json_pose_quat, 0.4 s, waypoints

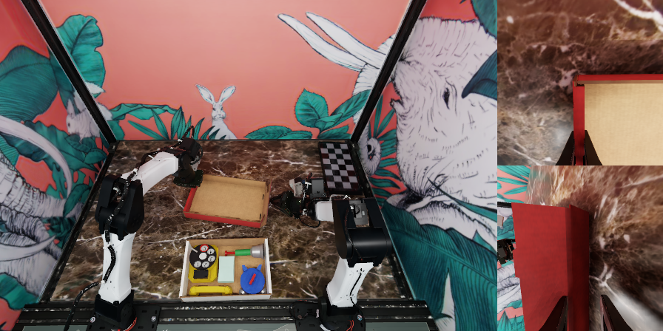R 374 -166 41, 42 72 -56, -10 -58 -81, 29. L 461 153 39, 24 -5 -97, -17 -99 1, 9. Camera -126 -58 870, 64 -1 -77, -1 -100 0
{"right": {"position": [0.374, -0.166, 0.041], "rotation": [0.438, -0.872, 0.142, -0.169], "gripper": 0.029}, "left": {"position": [0.461, 0.153, 0.039], "rotation": [0.014, 0.989, -0.083, 0.122], "gripper": 0.009}}

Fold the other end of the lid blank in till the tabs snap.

{"right": {"position": [0.377, -0.151, 0.044], "rotation": [0.438, -0.871, 0.141, -0.169], "gripper": 0.030}, "left": {"position": [0.460, 0.152, 0.037], "rotation": [0.014, 0.989, -0.081, 0.121], "gripper": 0.000}}
